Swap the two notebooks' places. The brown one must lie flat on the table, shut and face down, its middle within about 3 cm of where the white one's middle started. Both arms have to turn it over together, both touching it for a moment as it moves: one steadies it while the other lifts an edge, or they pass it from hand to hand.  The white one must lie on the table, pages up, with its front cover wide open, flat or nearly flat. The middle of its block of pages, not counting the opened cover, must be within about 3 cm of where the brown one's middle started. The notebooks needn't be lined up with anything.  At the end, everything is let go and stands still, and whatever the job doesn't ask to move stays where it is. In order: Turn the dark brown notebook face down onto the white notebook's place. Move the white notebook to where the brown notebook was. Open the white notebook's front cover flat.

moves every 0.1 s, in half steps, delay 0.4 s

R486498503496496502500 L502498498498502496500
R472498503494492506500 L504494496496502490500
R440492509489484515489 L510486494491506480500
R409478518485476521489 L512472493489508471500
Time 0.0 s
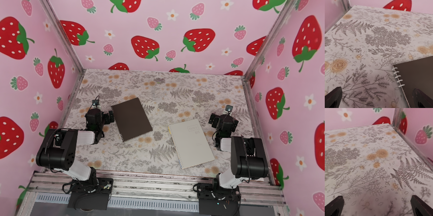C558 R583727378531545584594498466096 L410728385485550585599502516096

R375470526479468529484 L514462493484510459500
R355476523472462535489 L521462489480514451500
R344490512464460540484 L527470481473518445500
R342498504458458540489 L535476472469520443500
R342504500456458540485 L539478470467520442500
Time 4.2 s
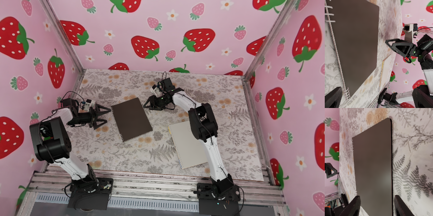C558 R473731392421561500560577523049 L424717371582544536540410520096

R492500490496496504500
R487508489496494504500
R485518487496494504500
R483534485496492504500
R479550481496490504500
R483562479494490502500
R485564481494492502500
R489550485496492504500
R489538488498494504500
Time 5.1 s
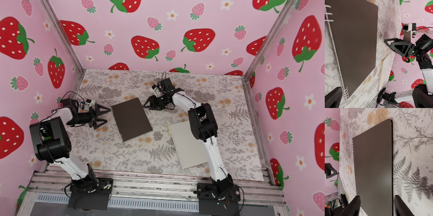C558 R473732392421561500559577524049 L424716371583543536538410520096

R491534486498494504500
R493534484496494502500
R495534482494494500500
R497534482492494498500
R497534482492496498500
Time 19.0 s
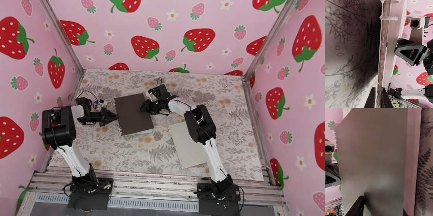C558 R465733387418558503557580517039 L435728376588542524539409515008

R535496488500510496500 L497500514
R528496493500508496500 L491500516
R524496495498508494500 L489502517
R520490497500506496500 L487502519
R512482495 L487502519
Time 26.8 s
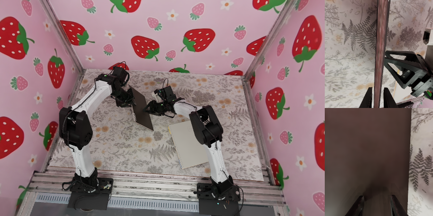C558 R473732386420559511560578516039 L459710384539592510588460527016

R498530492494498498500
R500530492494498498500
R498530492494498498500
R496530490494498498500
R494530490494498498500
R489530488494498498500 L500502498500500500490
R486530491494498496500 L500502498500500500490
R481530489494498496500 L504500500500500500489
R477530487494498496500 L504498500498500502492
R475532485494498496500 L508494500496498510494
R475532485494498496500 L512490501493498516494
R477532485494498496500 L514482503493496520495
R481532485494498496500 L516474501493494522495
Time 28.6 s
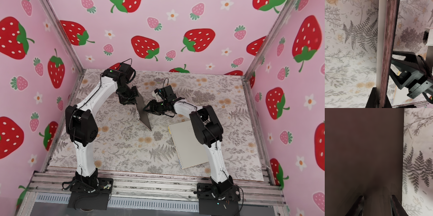C558 R473731387420558512559579516039 L462707385527596507592472528006

R624448464 L412438498510482494495
R631458436504498502500 L404438495512484493495
R626474418506496504500 L407444490510490492495
R626486410506496504504 L411452488510494492495
R626490412506496504500 L413456486510494492495
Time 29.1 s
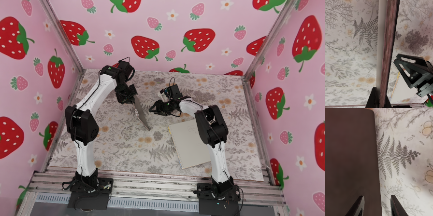C558 R484730385421561509562578512039 L457703384526596506589474538006

R628486416508496504505 L413454486510496494495
R626486414508494504500 L415452486510496494495
R626490408506494504500 L415452486512496493495
R623492400504492504500 L415450486512496491495
R617500402502490504500 L417448486512498491495
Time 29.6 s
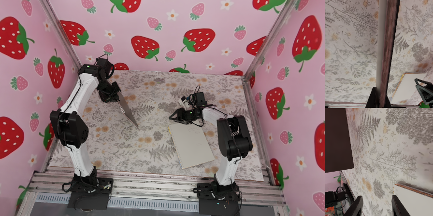C558 R513726369421560512562578511043 L438699384527596510584472547006

R612502408500488504500 L417448484512498493495
R593512429500486506500 L423446488514498493495
R576520450496486508500 L427448489514498493495
R547520474496486508500 L445454491512500493495
R531514486498488506500 L462460492512502493495
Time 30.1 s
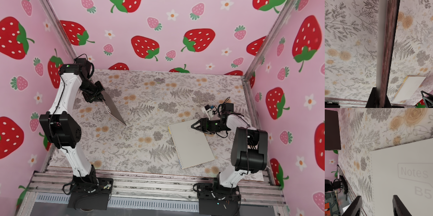C558 R542724356422560519562577513045 L419696383528595511580471553006

R511504487498490504500 L484470495510504494495
R503500488496494502500 L496478496508504494495
R497500486492496502500 L500478500508504496495
R497500488490498502500 L500478502508502496495
R497500488490498502500 L500478502508502496495
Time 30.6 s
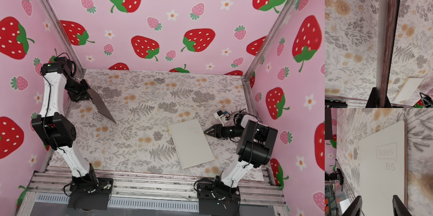C558 R557728351420558518560578517045 L406691381528595515577468555006

R497500488490498502500 L500480504508502496495
R498500490490498502500 L500480504508502496495
R498500490490500502500 L498480504508502496495
R500500490490500502500 L498482504508500496495
R500500490488500503500 L500482504508500496495
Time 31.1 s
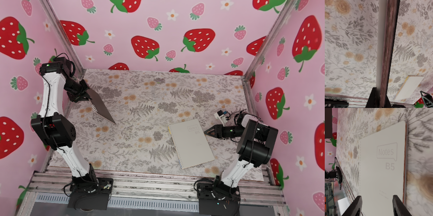C558 R557728350420558517560578520045 L406691380529595515578468554006

R498500490488500503500 L498482504508500496495
R498500490490500502500 L498482504508500496495
R500500490490500502500 L498482504508500496495
R500500490490500502500 L500482504508500496495
R500500490490500502500 L500482504508500496495
R498500490490500502500 L498484504508500496495
R498500490490500502500 L498484504508500498495
R500500492490500502500 L496484504508500498495
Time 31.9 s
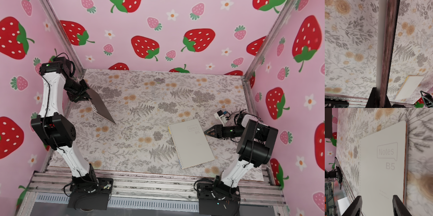C558 R557728350420558517560578520045 L406691380529595515578468554006

R500500492490500502500 L496484504508500498495
R500502494492500502500 L496484504508500498495
R500502494492500502500 L496484504508500498495
R500502494492500502500 L496484504508500498495
R500502494492500502500 L498484504508500498495
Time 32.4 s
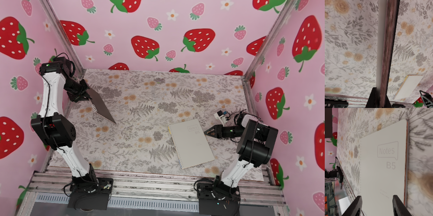C558 R557728350420557516560578519045 L407691380530594515578467554006

R500502494492500502500 L500486502506500500495
R500502494492500502500 L500488502
R500502494494500500500 L500490502
R500502496 L500490502
L502492500
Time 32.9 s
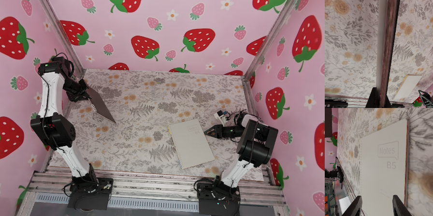C558 R557728350420557516559578518045 L406690381531594516577466554006

L502492500
L500492500
R504510498 L500492500
R508520500 L500492500
R514538501 L500492500
R518552503 L502492500
R514556505 L500492500
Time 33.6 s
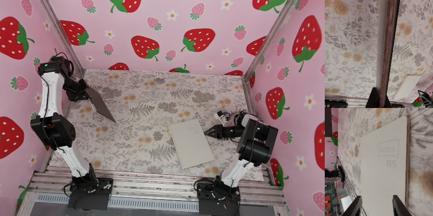C558 R556728349419557515559579517045 L406690381530594517577466554006

R510554504506498498500 L500492500
R504544504506498498500 L500492500
R502538500 L500492500
R500526498 L500492500
R500516498 L500492500
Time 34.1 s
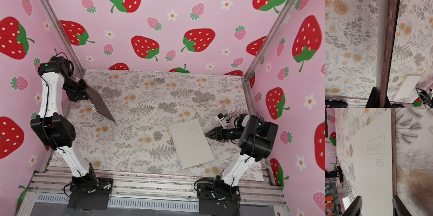C558 R559736350419557514558580514045 L406690381530594517577466554006

R500516496 L500492500
R500516496 L500492500
R500516496 L502496500
R500516496
R500516496
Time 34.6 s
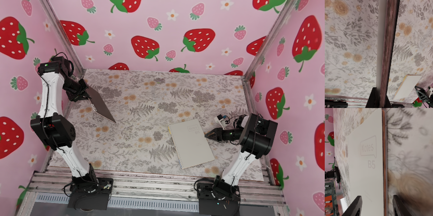C558 R559739350419556514558580514045 L406689381530594517577465553006

R500516496
R500516496
R500516496
R494516496
R490518494
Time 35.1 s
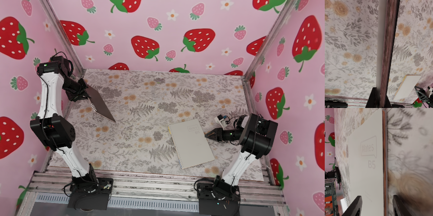C558 R559738350418556515558580515045 L406688381530594518577465553006

R482518491
R475520489502498494500
R471518485500496492500
R469518485498494490500
R473512485496494490500
R479506487496496490500
R479502485496496490500
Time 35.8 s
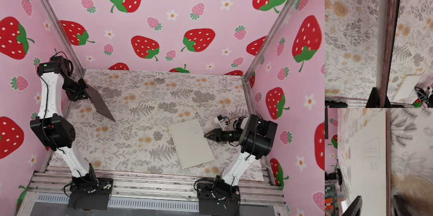C558 R556738350417553518555582516045 L406688381530594518577465553006

R477496483496498492500
R477492483494498494500
R477486485494498496500
R475478489
R473470489
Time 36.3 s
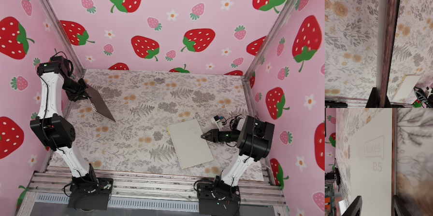C558 R553738349418555517558580517045 L406688381530594518577465553006

R469462489
R470458491
R467454490498502506500
R465452488496502510500
R463444484491502520500
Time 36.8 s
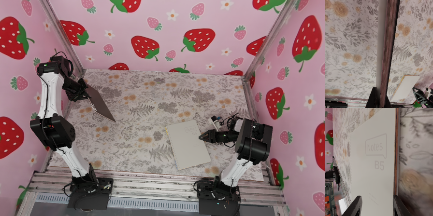C558 R550736347420558515560578516045 L406688381530594518577465553006

R459436484490502533500
R461438486488502535500
R464438494492500532500
R472450499497500524500
R478462501501500518500
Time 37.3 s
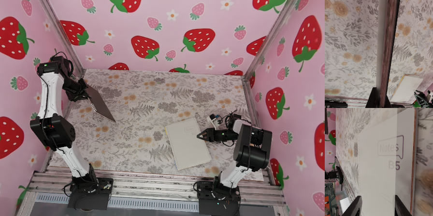C558 R546730345418556514557581514045 L406689381530594518577465553006

R484472501501500514500
R486476501503498512500
R486478503502498510500
R488480503502500508500
R488482505502500508500
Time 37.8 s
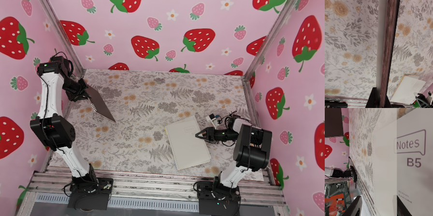C558 R543725344413548512549586510045 L406689381530594518577465553006

R488482505502500508500
R488482505502500508500
R488482505502500508500
R488482505502500508500
R490484504502500506500
R494486504
R498490502
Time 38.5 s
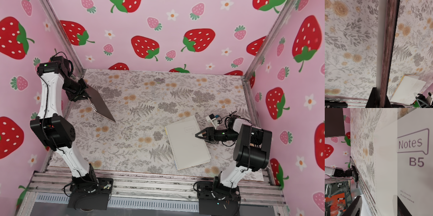C558 R543724344412547512548587510045 L406689381530594518577465553006

R500492502
R500492502
R500492502
R500492502
R500494502
